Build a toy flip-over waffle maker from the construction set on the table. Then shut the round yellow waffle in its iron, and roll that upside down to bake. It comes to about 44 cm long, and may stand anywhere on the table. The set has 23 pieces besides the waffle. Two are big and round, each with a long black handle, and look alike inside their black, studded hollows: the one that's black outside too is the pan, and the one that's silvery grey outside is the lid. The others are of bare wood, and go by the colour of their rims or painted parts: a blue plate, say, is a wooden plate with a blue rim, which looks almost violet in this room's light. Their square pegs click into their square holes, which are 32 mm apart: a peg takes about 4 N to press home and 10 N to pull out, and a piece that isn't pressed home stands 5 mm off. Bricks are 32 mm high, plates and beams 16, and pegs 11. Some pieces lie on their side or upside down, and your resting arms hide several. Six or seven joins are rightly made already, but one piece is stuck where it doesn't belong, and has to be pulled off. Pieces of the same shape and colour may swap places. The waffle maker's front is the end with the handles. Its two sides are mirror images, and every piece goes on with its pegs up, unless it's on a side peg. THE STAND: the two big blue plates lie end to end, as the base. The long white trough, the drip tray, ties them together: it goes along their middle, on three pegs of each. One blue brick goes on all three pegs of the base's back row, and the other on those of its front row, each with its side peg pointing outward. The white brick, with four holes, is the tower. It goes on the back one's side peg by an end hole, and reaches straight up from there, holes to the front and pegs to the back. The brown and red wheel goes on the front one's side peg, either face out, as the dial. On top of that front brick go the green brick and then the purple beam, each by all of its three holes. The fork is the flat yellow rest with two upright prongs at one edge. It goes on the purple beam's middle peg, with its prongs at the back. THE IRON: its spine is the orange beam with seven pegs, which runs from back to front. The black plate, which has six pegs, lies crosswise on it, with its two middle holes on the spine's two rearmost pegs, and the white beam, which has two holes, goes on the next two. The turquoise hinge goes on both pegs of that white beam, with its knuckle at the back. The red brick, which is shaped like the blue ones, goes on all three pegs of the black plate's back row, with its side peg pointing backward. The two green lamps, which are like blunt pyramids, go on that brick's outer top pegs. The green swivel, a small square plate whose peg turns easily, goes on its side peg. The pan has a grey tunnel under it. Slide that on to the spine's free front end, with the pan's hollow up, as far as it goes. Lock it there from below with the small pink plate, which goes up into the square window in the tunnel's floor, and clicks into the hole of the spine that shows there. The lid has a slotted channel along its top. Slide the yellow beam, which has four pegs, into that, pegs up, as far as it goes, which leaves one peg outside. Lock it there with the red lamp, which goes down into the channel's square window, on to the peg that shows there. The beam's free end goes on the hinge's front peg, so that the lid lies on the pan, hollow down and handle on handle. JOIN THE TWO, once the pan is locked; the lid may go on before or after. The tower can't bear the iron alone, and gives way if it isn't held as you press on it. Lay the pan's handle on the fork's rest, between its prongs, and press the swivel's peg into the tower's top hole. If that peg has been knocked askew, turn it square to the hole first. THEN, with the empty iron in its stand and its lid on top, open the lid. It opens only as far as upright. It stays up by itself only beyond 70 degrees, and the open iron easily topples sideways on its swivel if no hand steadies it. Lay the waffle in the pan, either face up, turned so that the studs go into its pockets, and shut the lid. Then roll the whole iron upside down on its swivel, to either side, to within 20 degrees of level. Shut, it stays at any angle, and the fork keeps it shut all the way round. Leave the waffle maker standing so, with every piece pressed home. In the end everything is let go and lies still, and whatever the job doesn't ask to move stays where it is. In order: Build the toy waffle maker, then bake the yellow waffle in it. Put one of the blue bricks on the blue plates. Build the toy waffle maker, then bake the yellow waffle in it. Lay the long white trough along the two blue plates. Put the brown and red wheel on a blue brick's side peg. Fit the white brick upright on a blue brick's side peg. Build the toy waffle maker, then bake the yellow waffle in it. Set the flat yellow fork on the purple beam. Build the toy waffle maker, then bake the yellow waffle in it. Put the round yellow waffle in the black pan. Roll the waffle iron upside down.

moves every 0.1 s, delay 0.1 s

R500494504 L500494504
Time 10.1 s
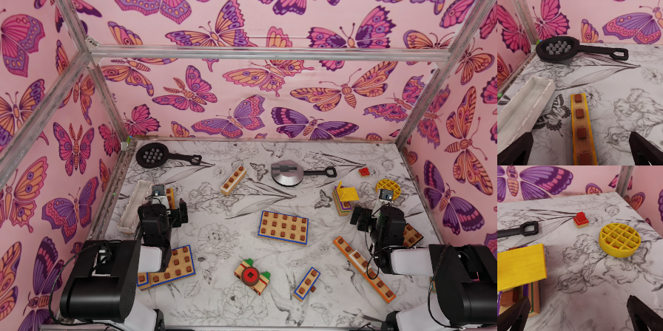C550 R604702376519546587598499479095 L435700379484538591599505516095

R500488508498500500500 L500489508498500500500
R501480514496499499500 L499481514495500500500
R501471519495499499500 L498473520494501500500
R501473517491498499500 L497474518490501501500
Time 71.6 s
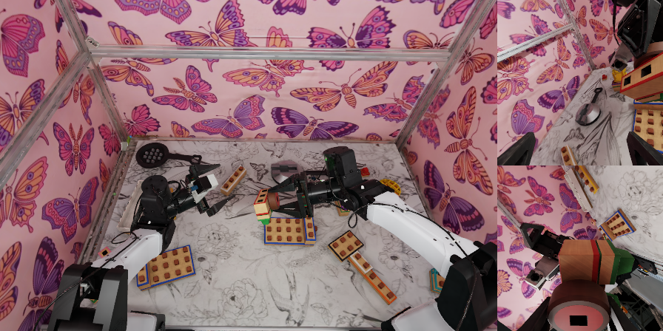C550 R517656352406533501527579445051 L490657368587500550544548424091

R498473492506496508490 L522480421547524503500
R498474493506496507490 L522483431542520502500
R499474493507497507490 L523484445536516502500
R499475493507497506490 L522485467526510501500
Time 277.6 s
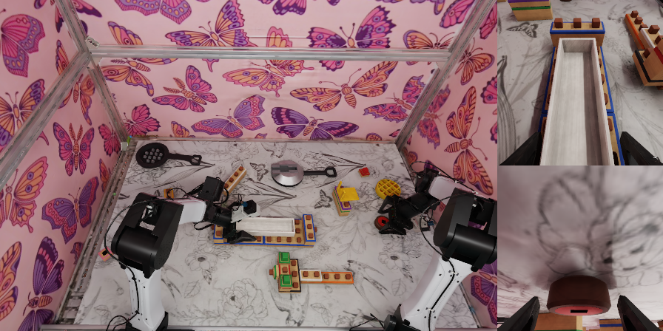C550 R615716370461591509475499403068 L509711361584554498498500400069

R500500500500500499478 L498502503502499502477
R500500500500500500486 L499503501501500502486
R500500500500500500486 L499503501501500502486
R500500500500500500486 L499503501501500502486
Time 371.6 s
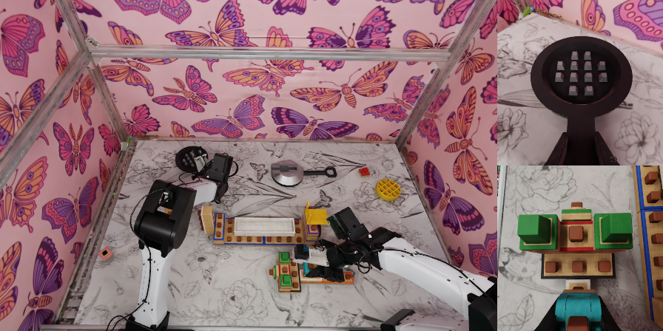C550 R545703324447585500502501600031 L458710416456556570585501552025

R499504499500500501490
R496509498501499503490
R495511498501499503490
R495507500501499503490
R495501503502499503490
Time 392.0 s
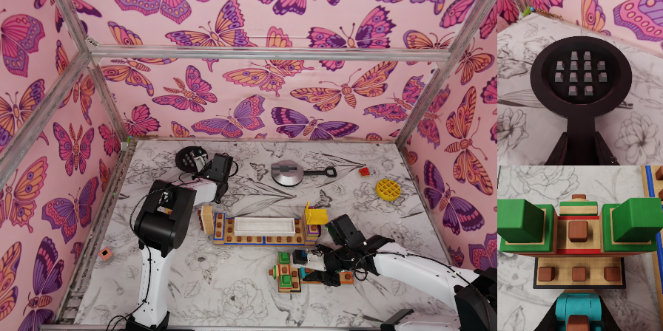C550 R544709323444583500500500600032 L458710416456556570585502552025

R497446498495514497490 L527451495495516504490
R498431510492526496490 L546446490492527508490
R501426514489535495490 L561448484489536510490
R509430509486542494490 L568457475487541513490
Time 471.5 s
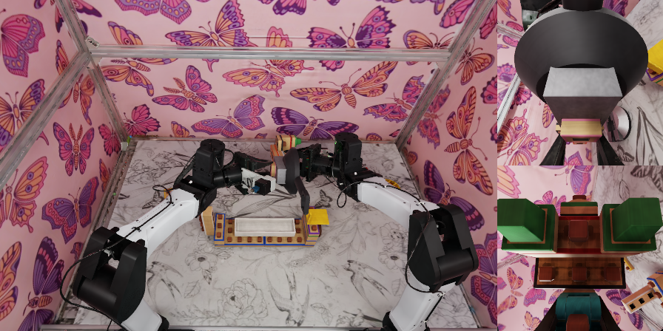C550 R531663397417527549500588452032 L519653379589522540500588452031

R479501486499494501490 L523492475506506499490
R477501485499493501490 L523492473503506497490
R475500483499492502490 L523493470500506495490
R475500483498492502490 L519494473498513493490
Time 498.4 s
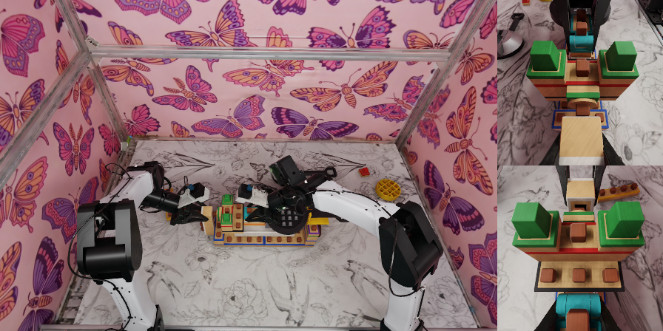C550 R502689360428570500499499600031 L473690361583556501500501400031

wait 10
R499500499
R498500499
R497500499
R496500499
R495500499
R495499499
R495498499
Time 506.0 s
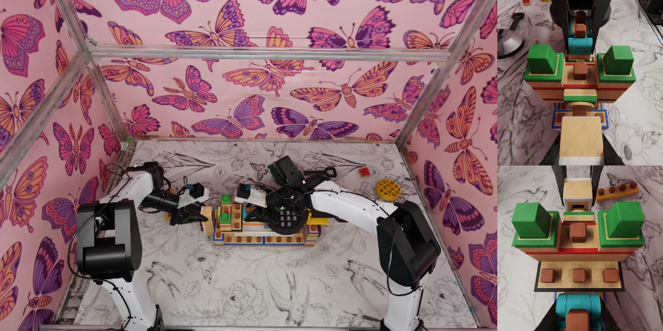C550 R501689360429570501500499600031 L473690361583556501501500400032

R502490495
R502490496
R502490496
R502491496
R499494497
R496497499
R496497499
R496497499
R497497499
R497497499
R496497499
R496497499
R497497499
R496497499
R499498499
R502499500
R502497499
R502494497
R502492496
R502489495
R502487494
R502484493
R502485493
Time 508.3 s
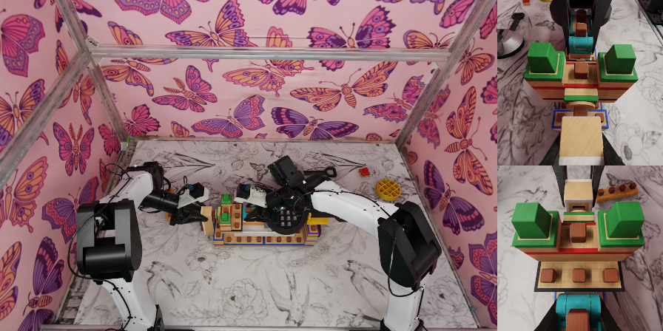C550 R501688360429571501500498600031 L473690361583556501501500400032

R502487494
R502487494
R502487494
R500494497
R497500500
R497500500
R497500500
R497500500
R497500500
R497500500
R497500500
R497500500
R498500500
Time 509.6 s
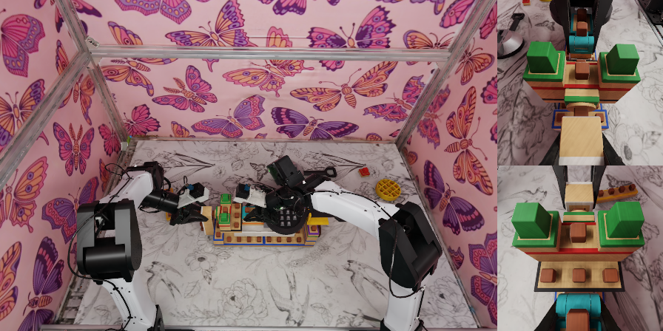C550 R501688360429571502500498600031 L473690361583556501501501400031

hold
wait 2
R486492497501496507490 L504498499500500498490
R472484495504493512490 L508496498500501496490
R468479493505491514490 L512493497500501495490
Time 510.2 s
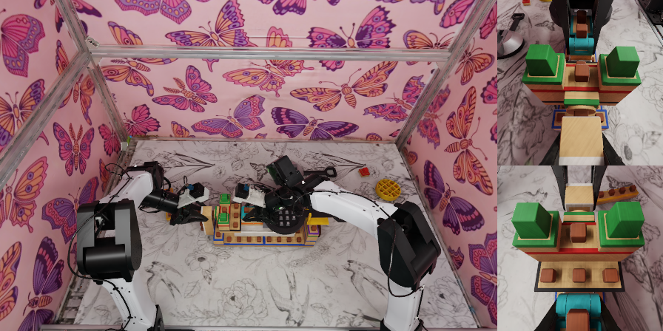C550 R500688360429570501500499600031 L473690361583556501501501400031

R467473491506490515490 L515491496500502493490
R466467489508488517490 L518489495499502491490
R461462487509487519490 L522486494499503489490
R461462487509487519490 L522486494499503489490
R462462487509487519490 L522486494499503489490
R462462487509487519490 L522486494499503489490
R462462487509487519490 L521486494499503489490
R476476493506492512490 L516490496500502492490
R489489498503496506490 L510494498500501495490
R500499500500500501490 L505497499500501498490
R511508503498503496490 L500501500501500500490
R511508502498502496490
R510507502498502496490
R510507502498502496490
R510507502498502496490
R510507502498502496490
R510507502498502496490
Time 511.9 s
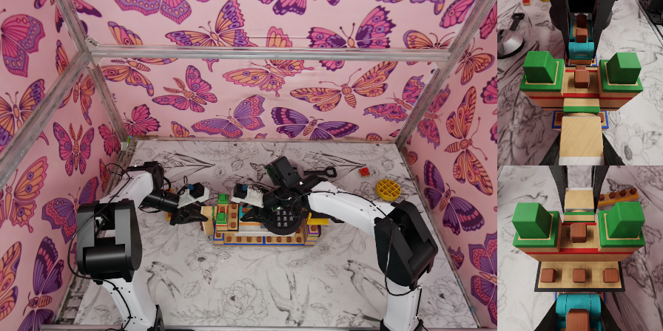C550 R498689360428569501500499600031 L473690361583556501501501400031

R509507502498502496490
R508507501499502497490
R507507500499501497490
R506507500499501497490
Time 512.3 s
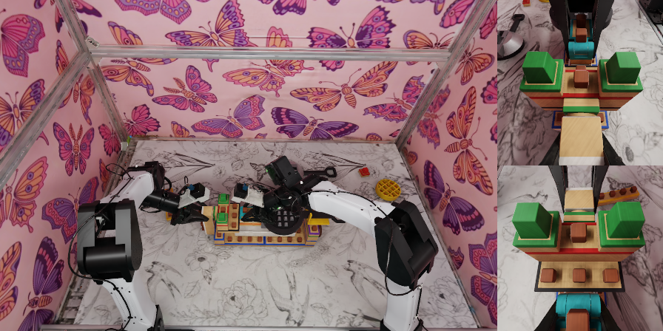C550 R499689360428569500500500600031 L473690361583556501500501400031

R506507500499501497490
R506507500499501497490
R506507500499501497490
R506507500499501497490
R506507500499501497490
R506507500499501497490
R506507500499501497490
R505506500499501497490
R505506500499501497490
R505506500499501497490
R505506500499501497490
R505506500499501497490
R505506500499501497490
R505506500499501497490
R504506500
R504506501
R499502500500500500490
R495498499501499502490
R495498499501499502518
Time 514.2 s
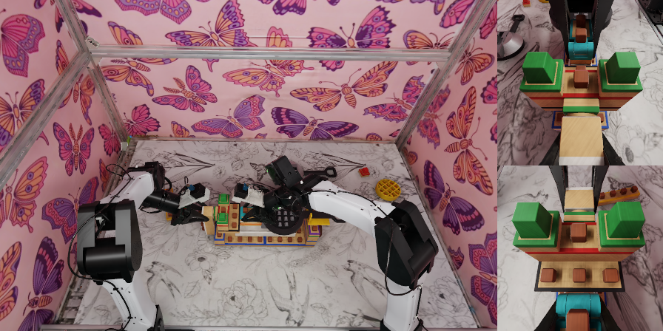C550 R499689360428570500500500600031 L474690361583556501500502400032

R496499498501499501518
R495499498501499501514
R493498499
R493497499502499503500
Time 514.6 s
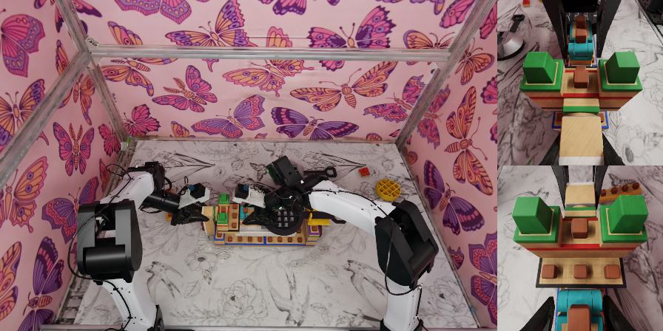C550 R500689360429570499500501600048 L474690361583556501500501400032

R492496500502499503500
R492496500502499503500 L500500499499500501518
R492496500502499503500 L499500500499500501518
R492496500502499503500 L499500500499500501514
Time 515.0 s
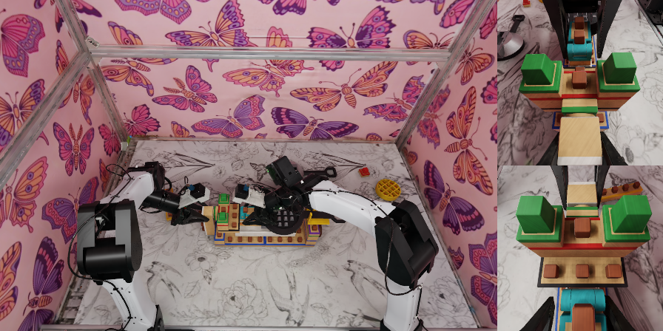C550 R500689360429571499500501600048 L474690361583555501500501400041

R492496500502499503500 L498502500
R492496500502499503500 L498502500
R494497501502500502500 L498503500
R500493501 L492499500
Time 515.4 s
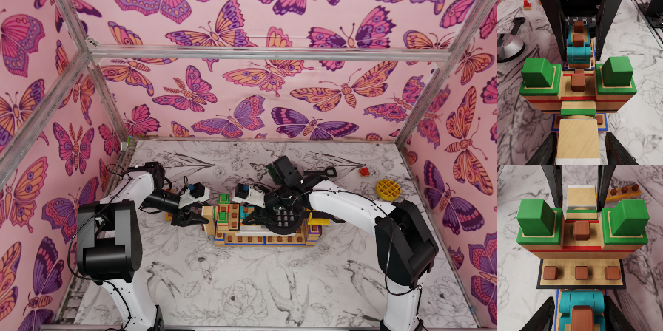C550 R500689360428570500500500600048 L474690361584554501501501400048

R507490499 L486495500
R514485499 L479490501
R519479498 L474488502
R524467498 L473491498498500505500
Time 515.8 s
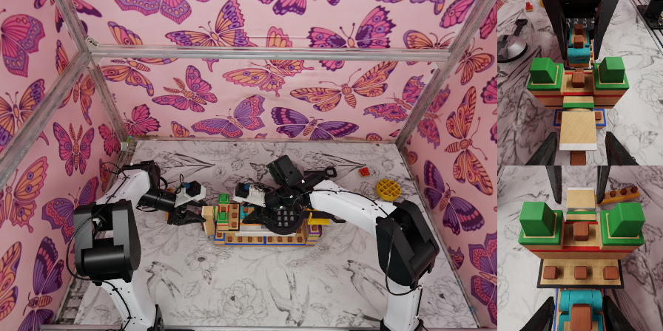C550 R501688360428569500500500600048 L471686361584554502501502400048

R524458497 L474497494494499507500
R521449508500501501540 L478514489486493517500
R520446519500503501540 L481528486480487527500
R526469538499508501522 L480535487478478533509
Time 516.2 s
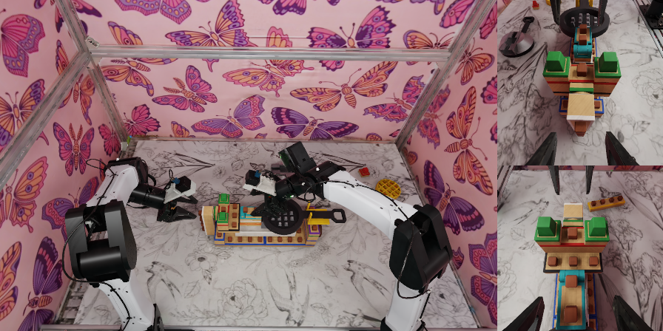C550 R506674364426567503502497600078 L465684360582558504506499400048

R533500551496511501500 L478537492480471536509
R540534558492512499500 L473535502484464535506
R541549561491512499500 L469533510488459534500
R542544558495511501500 L465527517494454530500
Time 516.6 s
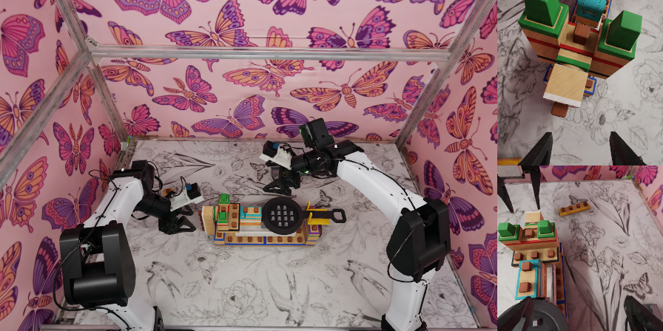C550 R518670382425565513515497599089 L462691354561579508530486406057

R541534556499511503500 L464522521498451527500
R544529555502511505500 L463514525504448523500
R546530554503511505500 L463509528508447520500
R550535551503511504500 L464503529512446515500
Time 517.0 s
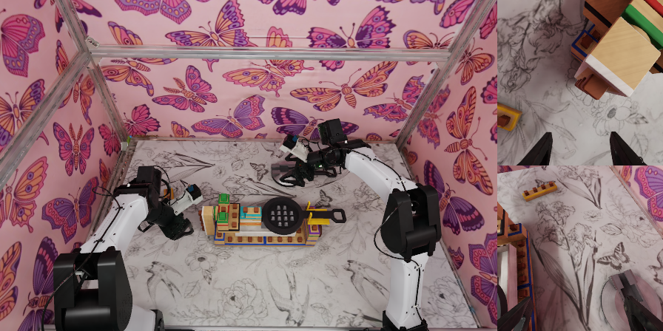C550 R534682400426564522529501596089 L456696354537590523567492426057

R552537548503510504500 L464499531515446512500
R555538544503510504500 L464495531519446508500
R557537541503510504500 L465491531522446505500
R551535533503509503500 L465489529525447501500
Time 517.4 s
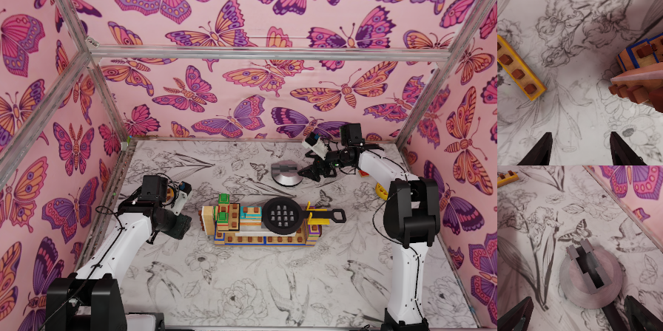C550 R553694415428561533543502590089 L450698357514590542592503462057

R544531526503507503500 L466487529528448498500
R525528515502504502500 L469500527527454497500
R509527508 L472511525526460496500
R498520503 L476519524521471499500
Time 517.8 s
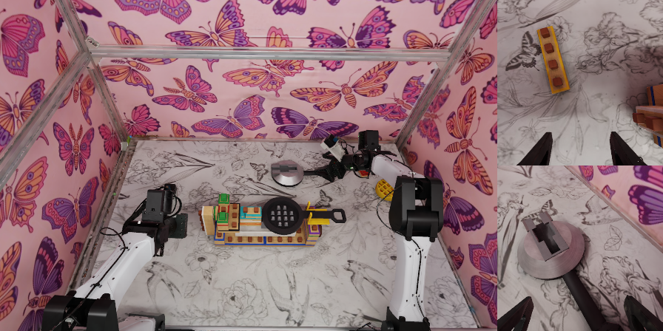C550 R569703423430559541552501586089 L445701359497581558600502501057

R495516499 L479520526517479501500
R495514497 L481511531514485503500
R495514496 L483503533513489503500
R496515495497498500500 L484494528513491504500
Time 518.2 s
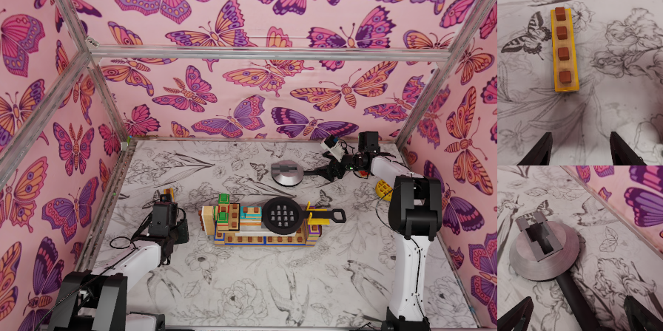C550 R569703425430557543552498586089 L443712361491578562599499515057

R496515494497498500500 L485491522511492504500
R496515495497499500500 L485490516509492504500
R496515495497499500500 L485493512507492504500
R496515495497499500500 L486495510506492504500
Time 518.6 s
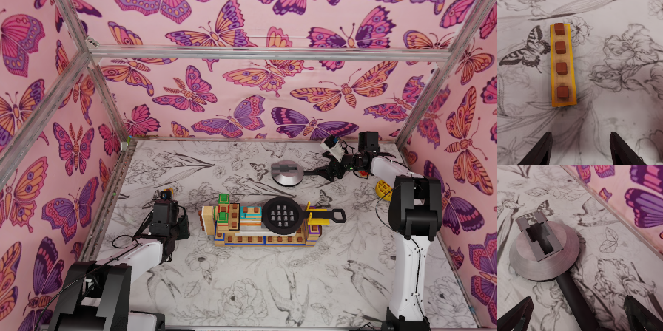C550 R569703425430557543551498586089 L443711365491575566599497516057

R496515495496499500500 L486495510505492504500
R496515494496499500500 L486496509505492504500
R496515494496499500500 L485496509505492504500
R496515494496499500500 L485496509505492504500
R496515494496499500500 L486496509505492504500
R496515494496499500500 L486496509505492504500
R496515494496499500500 L486496508505492504500
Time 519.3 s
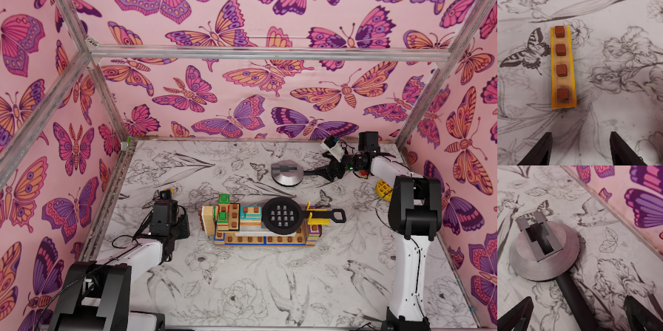C550 R569704425430557543551498586089 L443711366491574566599497516057

R497512495497499500500 L486496509505492504500
R498508496 L486497508504492504500
R499505497 L486496508505492504500
R499504497 L486496508505492504500
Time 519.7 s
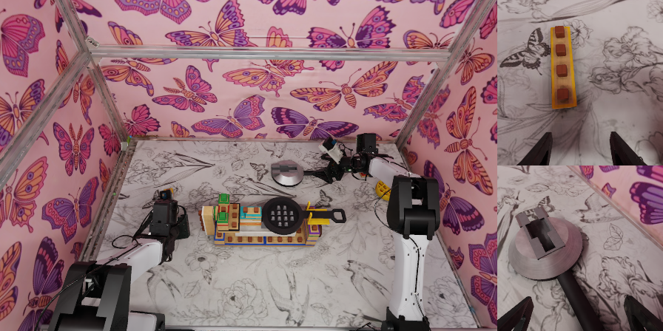C550 R568706424430558542550499586089 L443711366491574566599497516057

R499504497 L486496508504492504500
R499504497 L486497508504492504500
R499504497 L486496508505492504500
R499503497 L486496508505492504500
R499502498 L486497508504492504500
L486497508504492504500
L486496508505492504500
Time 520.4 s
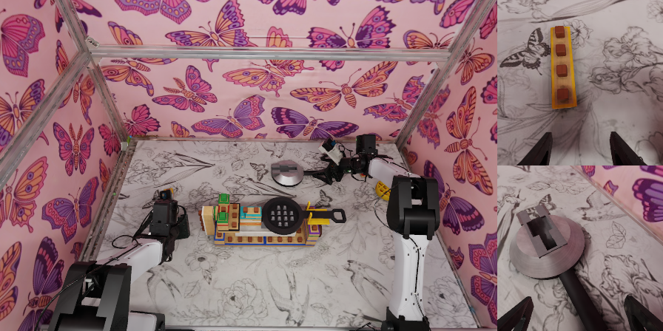C550 R568707423430558541550500587089 L443711366491574566599497516057

L486496508505492504500
L486497508504492504500
L481504515504491504500
L476512521504489504500
L476515526504490504500
L479509531507491504500
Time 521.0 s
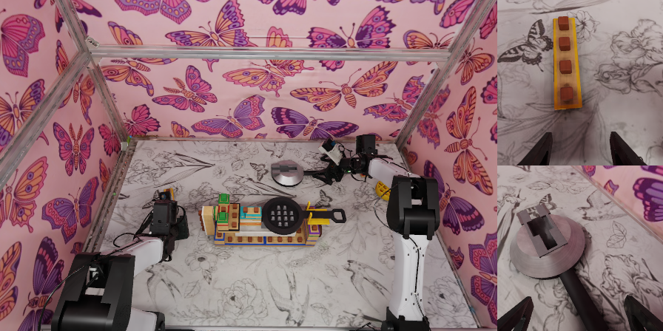C550 R568707423429558541550500587089 L441716366490577563598498518057

L483499533510493504500
L484496532510493504500
L485498524508493504500
L485499519506493504500
